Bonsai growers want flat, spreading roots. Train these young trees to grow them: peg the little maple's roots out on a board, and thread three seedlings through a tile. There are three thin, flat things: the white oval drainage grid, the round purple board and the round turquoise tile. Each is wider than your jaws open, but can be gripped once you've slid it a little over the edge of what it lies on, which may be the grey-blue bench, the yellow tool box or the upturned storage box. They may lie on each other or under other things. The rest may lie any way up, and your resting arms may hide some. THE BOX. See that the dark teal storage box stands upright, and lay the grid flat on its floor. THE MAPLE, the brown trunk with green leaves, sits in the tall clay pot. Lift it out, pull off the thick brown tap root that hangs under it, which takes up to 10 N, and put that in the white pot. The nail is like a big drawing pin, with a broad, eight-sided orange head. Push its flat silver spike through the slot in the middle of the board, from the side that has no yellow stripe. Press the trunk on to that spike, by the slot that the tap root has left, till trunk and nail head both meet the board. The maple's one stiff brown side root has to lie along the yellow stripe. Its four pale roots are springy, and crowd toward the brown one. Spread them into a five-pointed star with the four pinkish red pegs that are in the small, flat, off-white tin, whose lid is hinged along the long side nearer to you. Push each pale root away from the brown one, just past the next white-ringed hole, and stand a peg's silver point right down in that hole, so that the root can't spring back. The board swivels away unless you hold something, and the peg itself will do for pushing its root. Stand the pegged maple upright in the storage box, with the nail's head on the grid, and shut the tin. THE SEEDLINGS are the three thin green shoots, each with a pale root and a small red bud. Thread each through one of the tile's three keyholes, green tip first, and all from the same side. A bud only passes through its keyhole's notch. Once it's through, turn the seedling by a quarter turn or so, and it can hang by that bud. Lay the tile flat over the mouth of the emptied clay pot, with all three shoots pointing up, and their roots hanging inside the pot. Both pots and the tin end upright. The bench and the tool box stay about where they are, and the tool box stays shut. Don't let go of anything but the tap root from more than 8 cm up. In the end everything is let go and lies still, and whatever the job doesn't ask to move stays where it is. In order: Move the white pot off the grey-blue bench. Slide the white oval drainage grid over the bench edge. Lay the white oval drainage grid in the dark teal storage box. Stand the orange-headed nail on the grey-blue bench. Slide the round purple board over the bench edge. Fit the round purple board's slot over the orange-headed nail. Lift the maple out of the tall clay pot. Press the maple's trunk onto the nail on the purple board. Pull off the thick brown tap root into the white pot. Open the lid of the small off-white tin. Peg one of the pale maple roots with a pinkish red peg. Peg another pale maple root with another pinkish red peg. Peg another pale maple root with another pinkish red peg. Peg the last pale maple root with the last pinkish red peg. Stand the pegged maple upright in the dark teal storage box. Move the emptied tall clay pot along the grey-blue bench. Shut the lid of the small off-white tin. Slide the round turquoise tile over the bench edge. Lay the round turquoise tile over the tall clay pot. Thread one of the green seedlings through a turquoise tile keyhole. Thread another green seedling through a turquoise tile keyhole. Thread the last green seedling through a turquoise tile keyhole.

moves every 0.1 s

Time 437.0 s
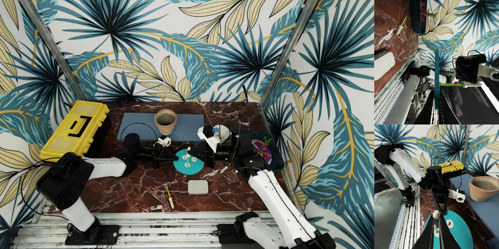C551 R505647339405525519525520595010 L495671341599501484504402518006

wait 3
R500502500
R500504499
R500506499
R500508499
R500510498
R500511497
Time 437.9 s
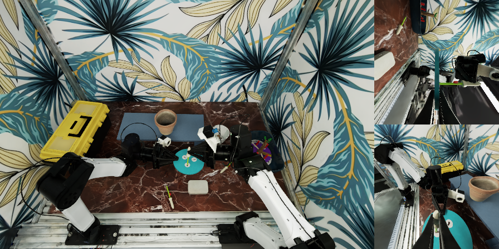C551 R505648339405525520525520595010 L495671341599501484504402518006

R500508497
R500506498
R499505498
R499505498
R500506498
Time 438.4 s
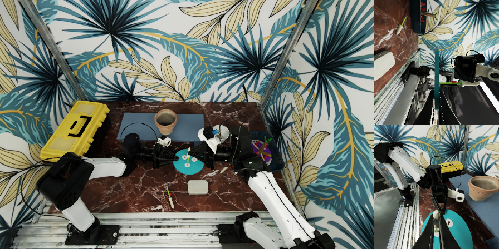C551 R505648339405524520525519595010 L495671341599501484503402518006

R500505499
R500504500
R500503500
R500503500
R500503500
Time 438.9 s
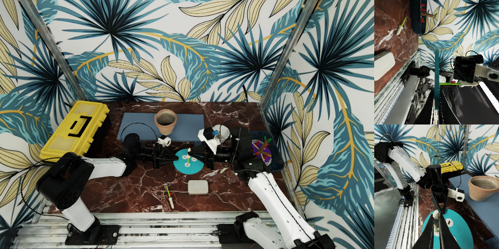C551 R505649339405524521525518595010 L495671341599501484503402518006

R500503500
R500502500
R500502500
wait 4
R500503500
R500505500
R499509500499499499491
R499512499
R500513499
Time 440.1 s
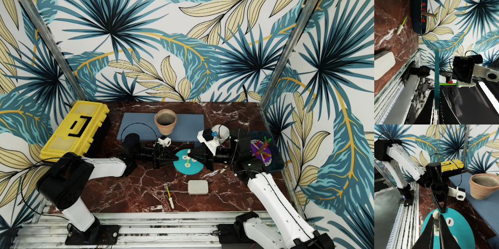C551 R505652338405525520525520595010 L495671341599501484504402519006

R500512500
R500508501
R500506501
R500505501
R500505501
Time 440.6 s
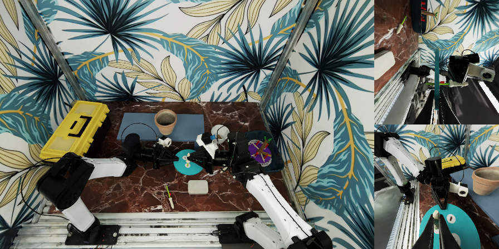C551 R504656337405526519525522594010 L496671341599501483504402519006

R500501501503500501491
R500498501503500501491
R500495502504500501491
R500494502504500501491
R500494502504500501491
R500494502504500501491
R500494502504500501491
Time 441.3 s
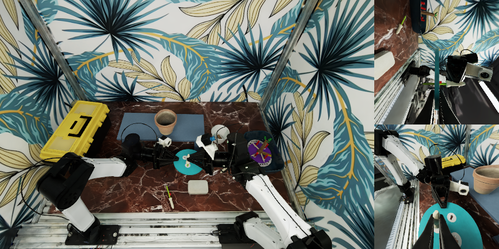C551 R504658337405526519525522594010 L496671341599501483504402518006

R500495501503500501491
R499496501503500501491
R499496501
R499496501
R500497502
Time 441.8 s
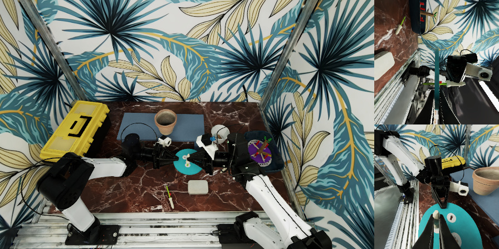C551 R504657337405526519525521595010 L496671341599500484503402518006

R500497501
R500498501
hold
hold
hold
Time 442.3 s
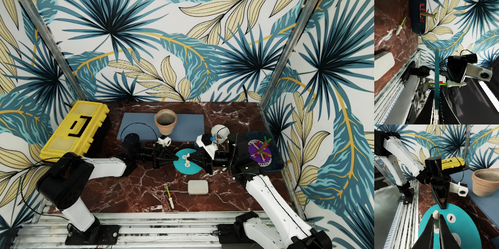C551 R504657338405525519525520595010 L495671341599500484503402518006

hold
R500503499
R500505499
R500508498
R500511498
R500513498
R500514498498501499491
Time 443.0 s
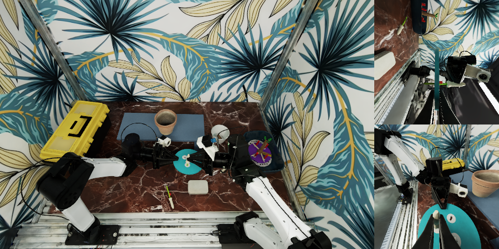C551 R504658337405523520524517595010 L495671341599501484504402519006

R500515498497501498491
R500516497497501498491
R500513498497501498491
R501511498497501498491
R501509499497501499491
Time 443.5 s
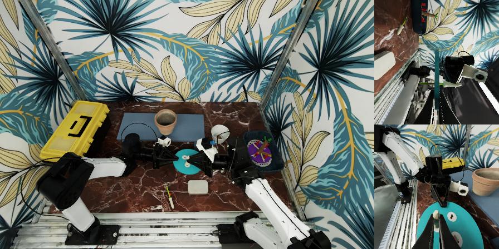C551 R504660337405524521525516595010 L495671341599501484504402519006

R501509499497500499491
R501509499496500498491
R501509499496500498491
R500508498496500498491
R500508498496500498491
R501508499496500498491
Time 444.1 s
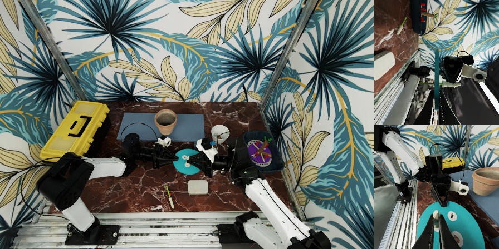C551 R504660337405524520525517595010 L495671341599501484504402518006

R501507499497500499491
R501504499
R500502498
R500502498
R500502499
hold
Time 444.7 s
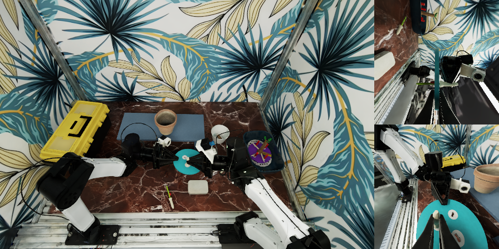C551 R504662336405525520525519595010 L495671341599501484504402518006

hold
hold
R500500500499505499491 L499499499500496501495
R500500500498509499491 L498499497500492501495
R501499501498513499491 L496499496500488502495
R502499503498515498491 L496500496499485503495
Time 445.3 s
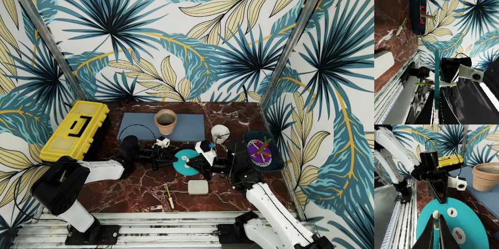C551 R504662335407526525530518594010 L495670339599501489503402517006

R503500507498517498491 L496501499499483503495
R503501508498518498491 L497503501499482503495
R504503508497519497491 L498504501499482504495
R504503509497519497491 L498504501499482504495
R504502509497519498491 L498503501499482504495
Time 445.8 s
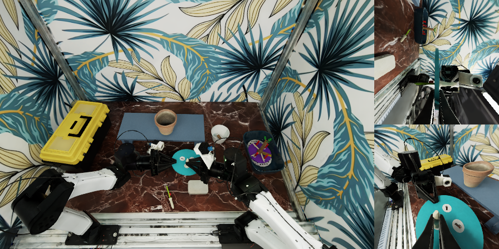C551 R504661335414529541547517587010 L493669337600504507503402517006

R504502508497519498491 L498503501499482503495
R504502507497519498491 L498503500499483503495
R504502507497519498491 L498503499499483503495
R504501507498518499491 L498502499499483503495
R505499507498518499491 L498501499499482503495
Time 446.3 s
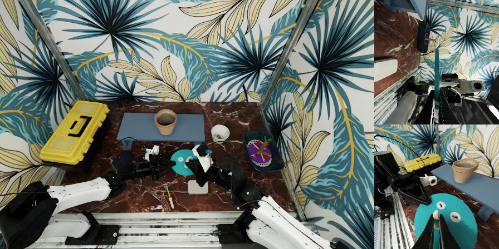C551 R504662335424533556563516576010 L493669335596508526504402518006

R504498507498518499491 L498501499499482503495
R504497506498518499491 L498501499499482502495
R504494506499518500491 L498499499500483501495
R504492507499519500491 L498496500500483501495
R503490508500519501491 L497495500500482500495
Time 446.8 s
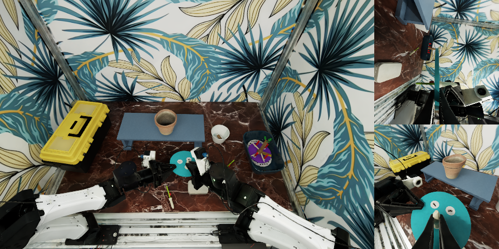C551 R505664334438538569577513563010 L493671333589514543506402519006

R503490507500518501491 L497494500500482500495
R503489507500514502491 L497494501500486499495
R503489506500510503491 L497494502501491498495
R502488506501506504491 L497493504501494497495
R502488505501504504491 L498493504501496497495
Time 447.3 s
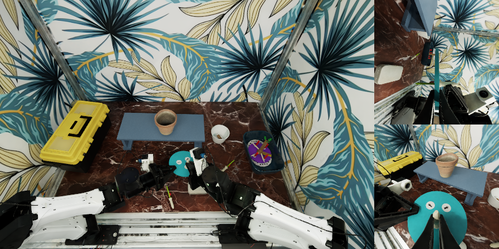C551 R505664335446539574583513554010 L493671332584516552507402519006

R502487505501504503491 L498493503501497497495
R501488504501503503491 L498494503501497497495
R501488503502503503491 L498494503501497497495
R501491503502502502491 L499496502
R501495502
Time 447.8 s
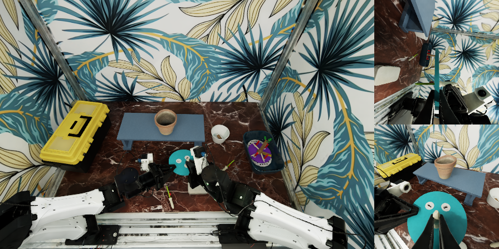C551 R505663336447538576584514552010 L492669333583514554504402518006

R501497502
R500498501
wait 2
L499502500
L499502500
L499502500
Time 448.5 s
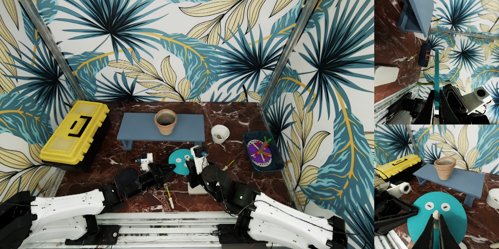C551 R505662336447538576584514552010 L492668333583512554503402518006

L500502500
L500502500
R499501500500500500517 L500502500
R500500500500500500517 L500502500
R499501499500500500514 L500502500
R499500498 L500504499
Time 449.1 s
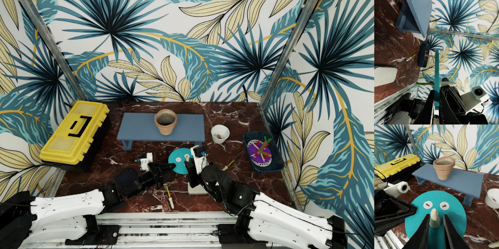C551 R505662336448538577585513551026 L492668333583511555502401517006

R498500498 L500506499
R498500498 L500506499
R504496491 L500505499
R510492483 L500504499
R515489478 L500504499
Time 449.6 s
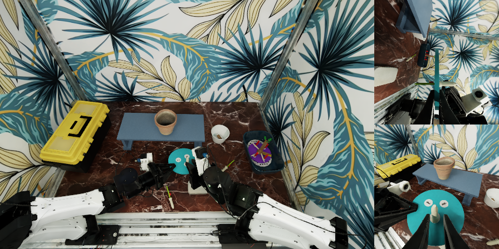C551 R507661334447537576584513552026 L492668333583511555502402517006

R518488476 L500504499
R514492485 L499498502505503505495
R509494494498503500500 L497491504511505509495
R505496500499503500500 L496485505517508512495
R503498500 L496479507521509513495
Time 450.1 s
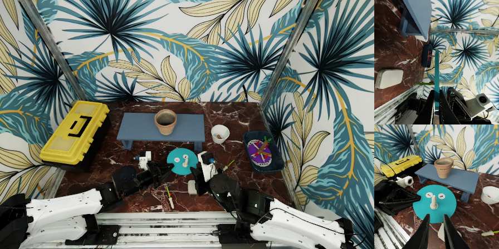C551 R511659329447537576584513552026 L490668334584515553511401510006

R501496500 L499476507523510513495
R500495500 L500477505524511514495
R500495500 L500480505523511515495
R499495500 L499480505524511515495
R499497500 L499479505524512515495
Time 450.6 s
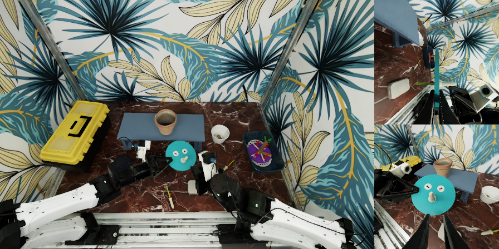C551 R511658329448537577585514551026 L488662338587516547527405484006

L498478504524512515495
L498478504524512515495
L498478503524512515495
R494514495497501498505 L498481503522511514495
R488527491495503496505 L498483502520510512495
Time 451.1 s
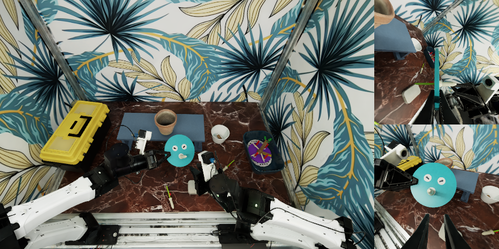C551 R510658328447537576584514552029 L487656341589520541539418457006

R484539488494504494500 L498485502518509511495
R486546490494507493500 L498486502517509511495
R489549492494509493500 L498485503516508510495
R489546492494510495500 L498485504516508510495
R494532496496508498500 L500489503512506508495
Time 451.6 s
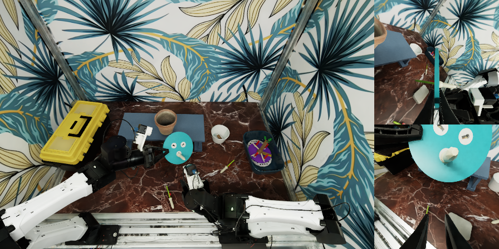C551 R501675322455551574587507548030 L485651342589524538543432440006

R494531496497508499500 L500490504512506508495
R493532495497508499500 L500491505512507509495
R488540491496508497500 L499489507514507509495
R493533493496506498500 L499490505511506507495
R494532494496507498500 L499490504512506507495
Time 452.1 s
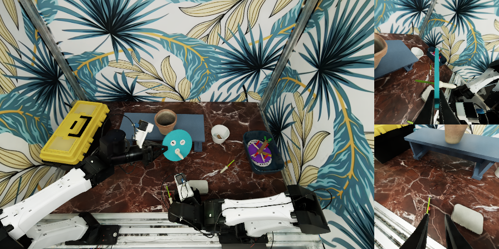C551 R496688318463558573590504543030 L484649343589527536545445430006

R492529494496507500500 L499490504512507508495
R489536492496507497500 L499489506513507509495
R490528493497506498500 L500489505511506507495
R490519495498506500500 L500491504510506506495
R491514497498505501500 L500494503508505506495
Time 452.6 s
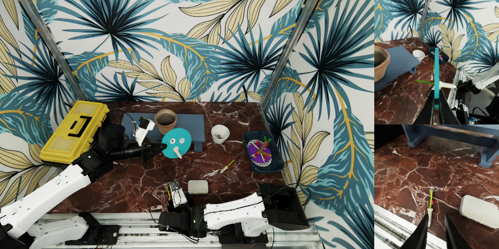C551 R492700314470564571593501537030 L484646345589530534545457421006

R493515497499505500500 L500493504508505505495
R496515498499504499500 L500492504507504504495
R497513497499503499500 L500492503506504504495
R498510499499503499500 L500493503505503503495
R498509499 L501493503505503503495
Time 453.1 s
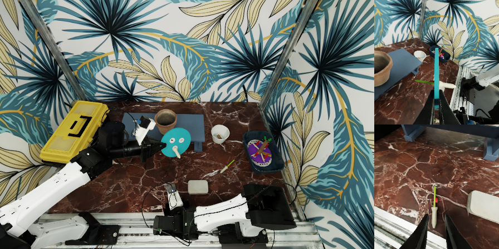C551 R489705313473566570594502534030 L483645345588533534544465418006

R499509498 L500494504505503502495
R500510498499502498500 L501493504504503502495
R500511498499502497500 L501492504504503502495
R501508499 L501492503503503501495
R504506499 L501493503503502500495
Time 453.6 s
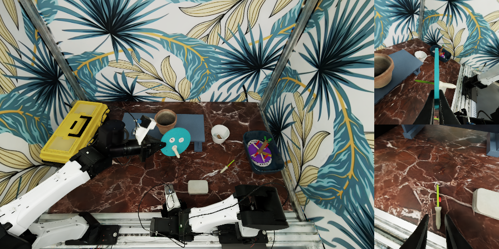C551 R487707312475567570595502532030 L483645345588534533544469416006

R506505500 L501494503
R506504500 L501494503
R506504500500500497500 L501494502
R506505500500500497500 L501495501
R506504500500500497500 L501498500
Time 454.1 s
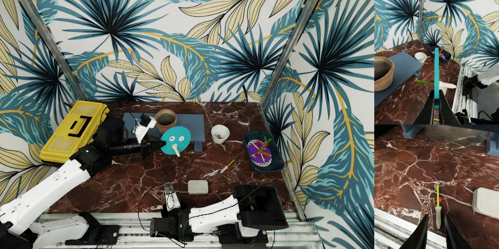C551 R487707312475567570595502532030 L483643346588533533543470415006

R506504500
R505504500
R504504500
R503503500
R503502500
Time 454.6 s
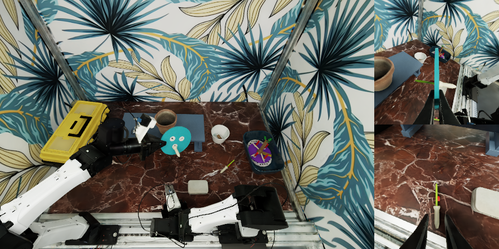C551 R488708312476567570595501532030 L483643346589533533543470415006

R503502500
R502502500
hold
hold
hold
R500508498
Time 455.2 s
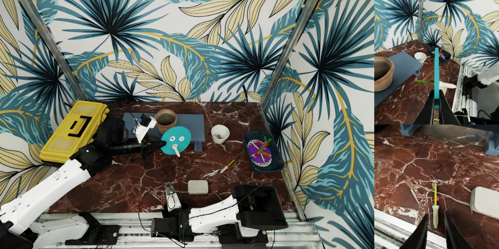C551 R489708312477567570595500532030 L483643346589533533543470415006

R500514496500499500500
R499514496
R497512497
R494508499500500504500
R494508499500500504500
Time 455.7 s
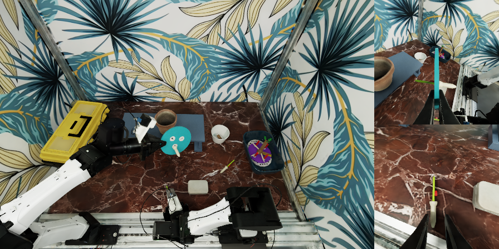C551 R490714311478568570594497533030 L483643346589533533543470415006

R494508500500500504500
R494506500500500504500
R494506500500500504500
R494506500500500503500
R494506500
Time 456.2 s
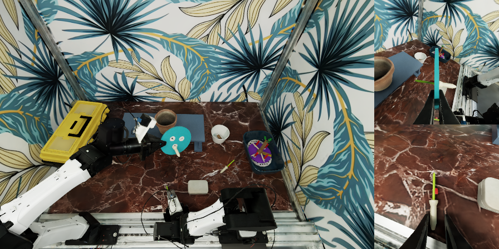C551 R490718310477568570594498533030 L483643346589533533543470415006

R495503500
R496500500
R496500500
R497500500
R497500500
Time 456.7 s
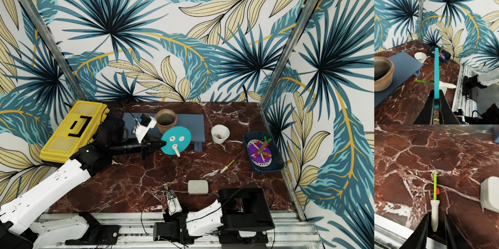C551 R489718310476567570594499533030 L483643346589533533543470415006

R498500500
hold
hold
hold
hold
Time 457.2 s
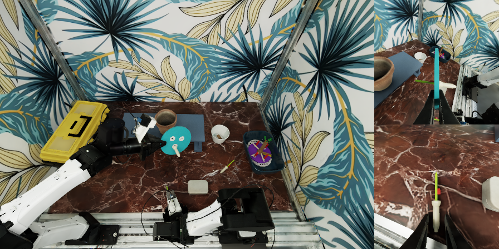C551 R489718310475567570594501533030 L483643346589533533543470415006

hold
R500500500500500500470
R500500500500500500471
R500500500500500500489
R500500500500500500491
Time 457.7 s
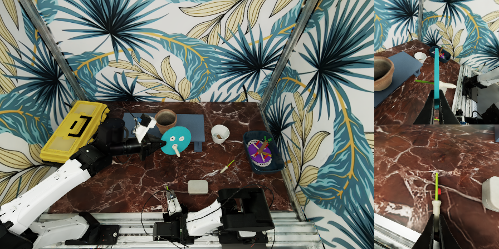C551 R489718310475567570594501533010 L483643346589533533543470415006

R500500500500500500491
R500500500500500500491
R500491500
R500482500
R500474500
R497465500
R503460497499500504491
R513460494497500505491
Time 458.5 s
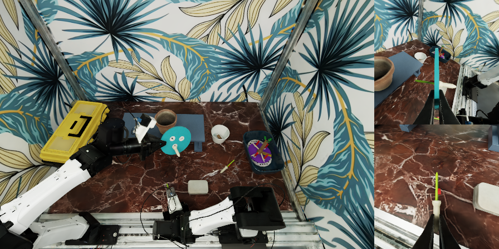C551 R490710310475567570594501533010 L483643346589533533543470415006

R522461492496500505491
R527465491495500504491
R534464491493500503491
R539461490492500503491
R542452491490500505491
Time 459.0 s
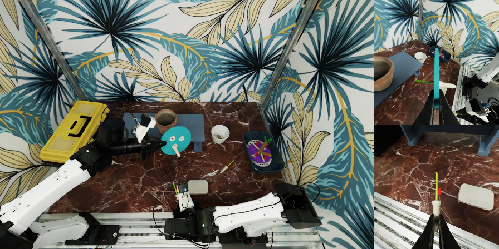C551 R499694307466568565593514533010 L483643346589533533543470415006

R543447492489500507491
R540441494487501509491
R539439495486500509491
R536439497485500510491
R535440500484499510491
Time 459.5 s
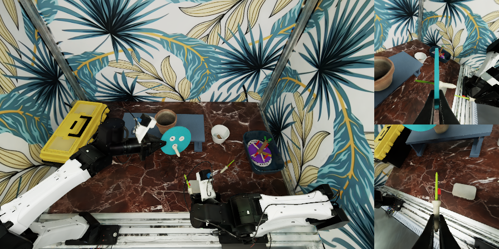C551 R511669306453570554589537528010 L483643346589533533543470415006

R529443503483499511491
R522445504483496512491
R511451504484494513491
R501455502484491514491
R490458502485488516491
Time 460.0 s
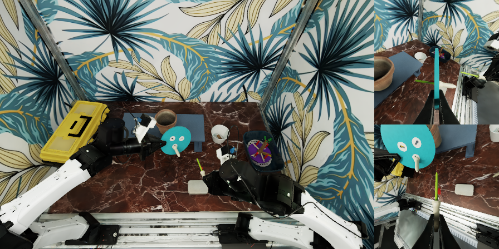C551 R519648313445570545582557511010 L483643346589533533543470415006

R481459504485486517491
R472463507486486519491
R466465508488486520491
R468468506491487519491
R469470507495490518491
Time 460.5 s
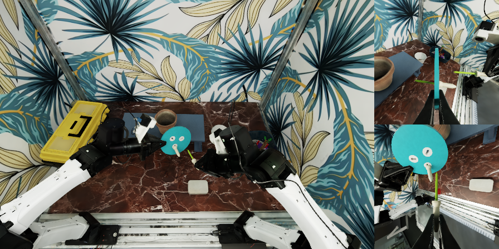C551 R511642321434570526573569500010 L483643346589533533543470415006

R472472508499492516491
R476473508501494514491
R480474510502497513491
R484475510503498512491
R488476508503499511491
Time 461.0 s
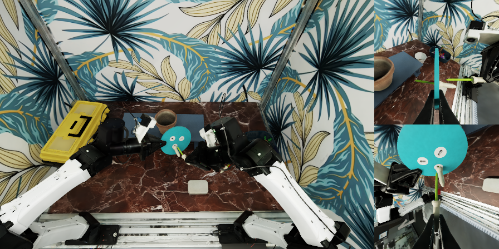C551 R503640325427566519567574498010 L483643346589533533543470415006

R490478507504499510491
R491479508504499508491
R492481509505499508491
R492482509504499507491
R493481508505499507491
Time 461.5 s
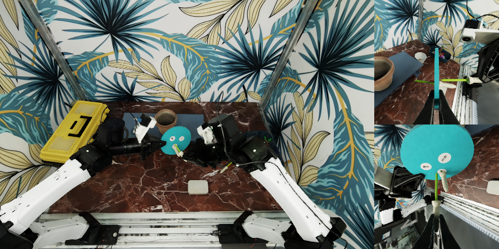C551 R501640327426565519565576498010 L483643346589533533543470415006

R494481505505498507491
R496480504505499507491
R497480502505499507491
R497480502505499507491
R497480501505499506491
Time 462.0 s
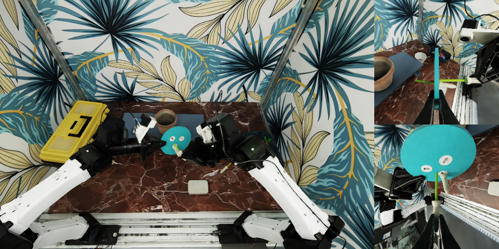C551 R500640328425564519565576498010 L483643346589533533543470415006

R497481501505498506491
R498482501504499506491
R499487500503499504491
R500493499502499502491
R500496498
